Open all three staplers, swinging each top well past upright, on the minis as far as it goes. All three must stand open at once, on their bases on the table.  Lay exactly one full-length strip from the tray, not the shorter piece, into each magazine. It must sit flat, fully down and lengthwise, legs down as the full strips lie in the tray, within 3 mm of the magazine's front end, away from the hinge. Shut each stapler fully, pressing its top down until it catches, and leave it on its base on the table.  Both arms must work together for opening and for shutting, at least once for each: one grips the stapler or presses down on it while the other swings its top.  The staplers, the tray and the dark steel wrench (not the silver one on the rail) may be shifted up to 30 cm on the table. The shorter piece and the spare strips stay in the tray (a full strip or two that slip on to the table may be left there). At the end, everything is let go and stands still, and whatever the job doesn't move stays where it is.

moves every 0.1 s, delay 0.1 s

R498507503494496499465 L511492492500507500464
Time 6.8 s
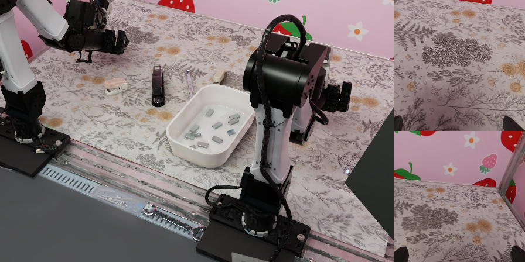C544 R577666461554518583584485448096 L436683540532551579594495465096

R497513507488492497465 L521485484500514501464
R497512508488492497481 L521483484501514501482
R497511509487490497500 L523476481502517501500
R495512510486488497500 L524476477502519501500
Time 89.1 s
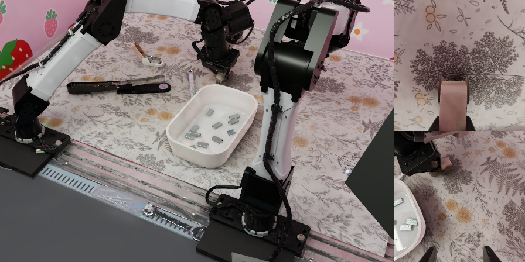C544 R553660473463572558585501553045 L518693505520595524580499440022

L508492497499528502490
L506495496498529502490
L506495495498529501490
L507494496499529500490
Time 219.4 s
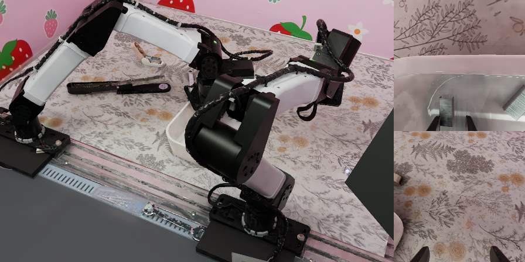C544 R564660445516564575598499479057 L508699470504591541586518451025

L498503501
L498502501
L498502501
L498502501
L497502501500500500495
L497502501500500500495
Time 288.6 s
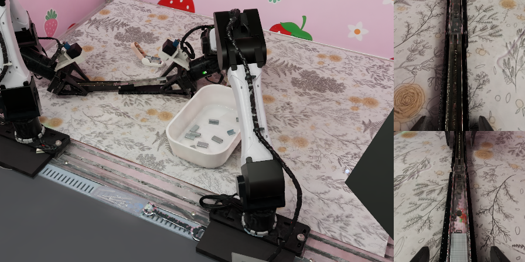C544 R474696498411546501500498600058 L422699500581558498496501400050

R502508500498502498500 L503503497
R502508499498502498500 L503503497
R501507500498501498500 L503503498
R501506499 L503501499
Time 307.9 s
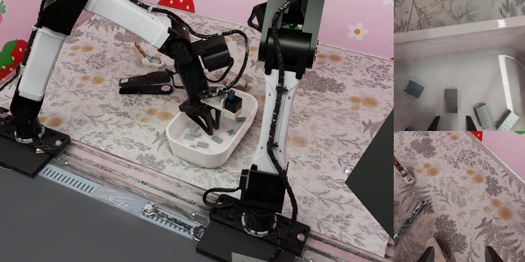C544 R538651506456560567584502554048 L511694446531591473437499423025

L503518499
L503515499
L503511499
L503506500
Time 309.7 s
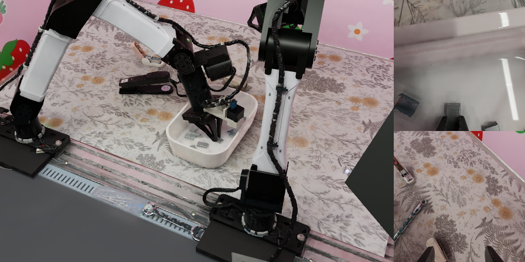C544 R538651506456560567584502554048 L512700445532591473436500423012

L498501499
L498501500
L500489500500500498508
L503476501500500495500
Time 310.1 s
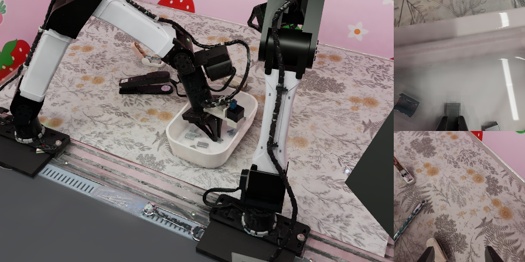C544 R538651506456560567584502554048 L512700445532591473436500423011

L503477500500500495500
L503477500500500496500
L504478500500500495500
L505478500500500495500
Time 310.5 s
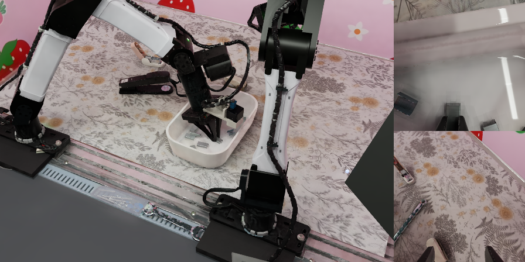C544 R538651506456560567584502554048 L512700445531591473436500423012

L505477500500500495500
L505478500500500495500
L506479500501500494500
L507484500500500495500
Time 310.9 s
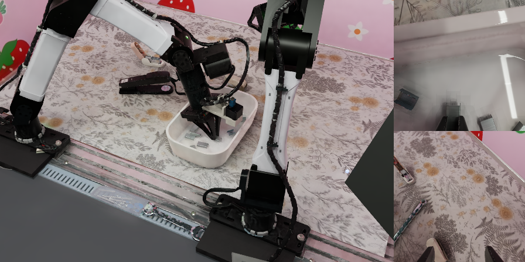C544 R538651506456560567584502554048 L512698445532591473436500423012

L505492500500500497500
L504499501
L503500500
L503500500
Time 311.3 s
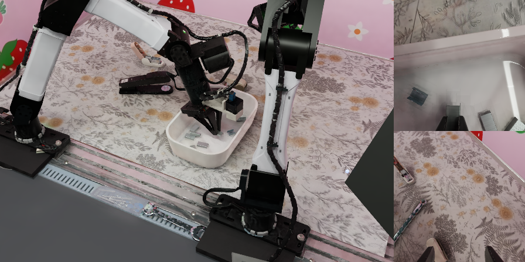C544 R538651506456560567584502554048 L512694445535590474436502423012

L503500499
L503500499
L503500500
L503500500
L503501500
L501502500
L500503500
L499503500
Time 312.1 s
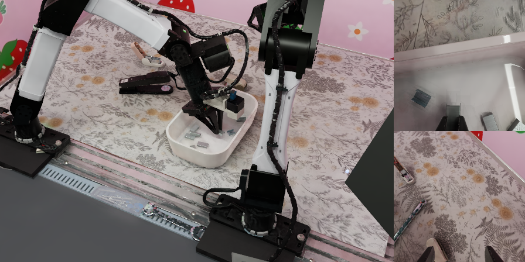C544 R538651506456560567584502554048 L513694445536590474436503423012

L499503499
L499503500
L499503500
L499503500
L499503499
R490504510501495500500 L500497500500500499500
R479508520501491500500 L501490500500500498500
R478507523502491500500 L502488501500500497500
R470504525504488500500 L500475506502498495500
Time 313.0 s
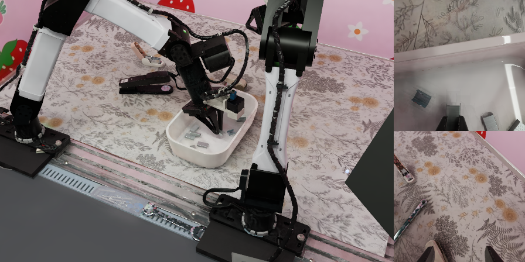C544 R536655509453560564583504556048 L513694445536590474436503423012

R468499524505487500500 L499462512503497492500
R475494522506489499500 L499460512503497492500
R480496516505491499500 L490460522506494495500
R484496510504493499500 L479469532508492499500
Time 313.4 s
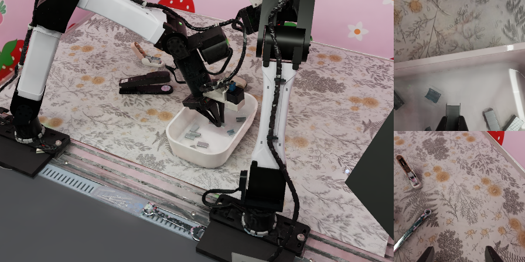C544 R528659516446559560576504565048 L515686446541587475437508423012

R486496510504494500500 L471474539510490502500
R487495509504494500500 L465477541511489504500
R488495508503495500500 L462478540512489505500
R489494508504495499500 L460480539512490506500
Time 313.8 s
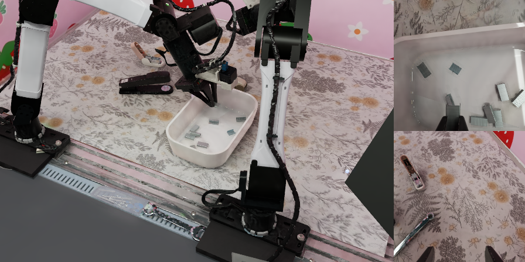C544 R524660519442558557573504569048 L510678456544588484444513418012

R492492506503496499500 L468487529510493506500
R494492504503497499500 L468489531509493506500
R496492503503498499500 L466491533510493507500
R497492502503498499500 L462488539511493508500
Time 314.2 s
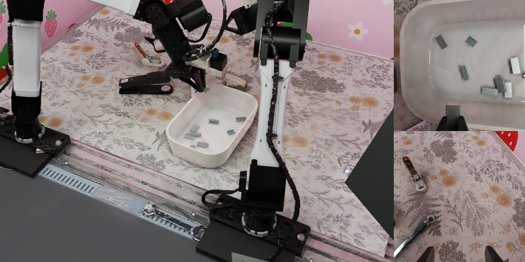C544 R523661520441558556571504570048 L503674465542591494450518415012

R497492502503498499500 L469489530509495506500
R497492502503498499500 L472491532508497506500
R497492502 L474494536507499507500
R498494502 L473494544507499508500
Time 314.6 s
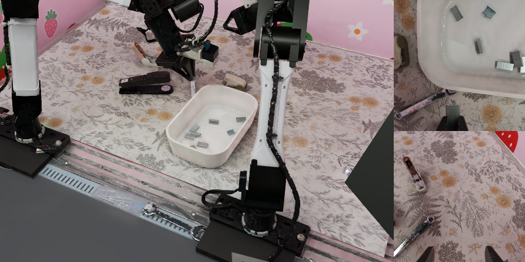C544 R523660520441557557571503571048 L497673475537593501453520414012

R499497501 L479492534506499506500
L483497533505501506500
L484504534504503508500
L483508542503504509500
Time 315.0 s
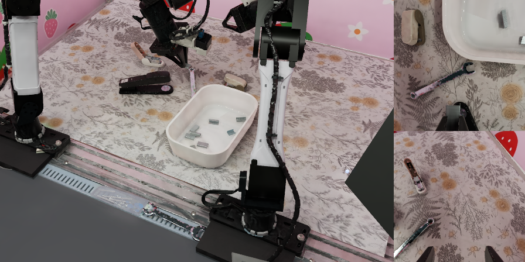C544 R522659520440557557570501572048 L492671487534594506454522414012

L484506533502503507500
L482507530502503507500
L481507529501503507500
L481508536500503508500
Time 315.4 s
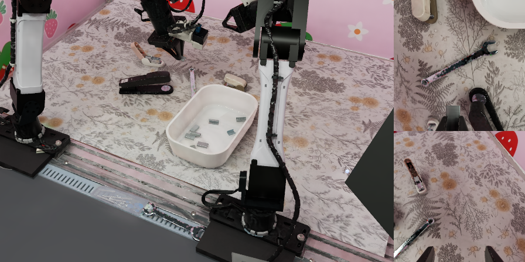C544 R522659520440557557570501572048 L489673499529595508452522415012

L483507528500501506500
L479509526499500507500
L477510524499499508500
L475512531499497509500
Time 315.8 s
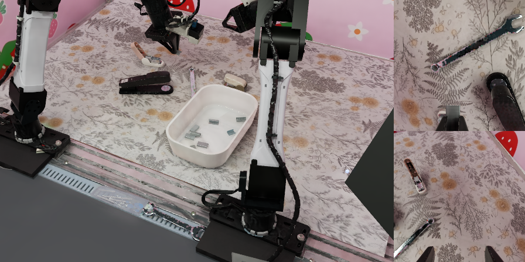C544 R522659520440557557570501572048 L486676509525596509452520415012

L478510525499497507500
L474511525500495508500
L471512525500494509500
L468514531500492510500
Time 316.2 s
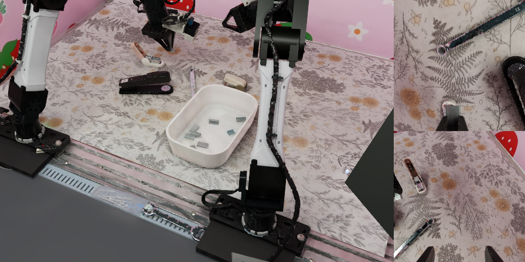C544 R522659520440557557570501572048 L481679518521597509455517412012

L472512524500493509500
L471512521500493510500
L473510517500494509500
L473510518500494509500
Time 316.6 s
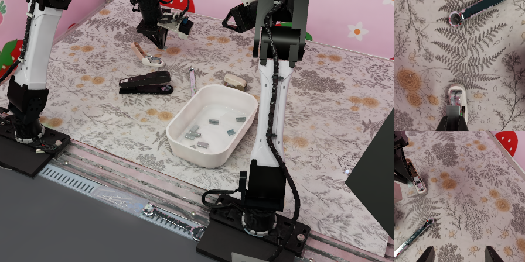C544 R522659520440557557570501572048 L475683527515598510462515409012

L474510516499494509500
L476510513499495508500
L479509509499496507500
L480508506499496507500
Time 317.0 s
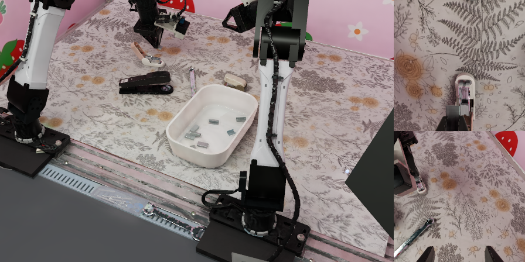C544 R522659520440557557570501572048 L471686532511599511466514407012

L482508505499497507500
L484507504499497506500
L487507501499498505500
L489507499500498505500
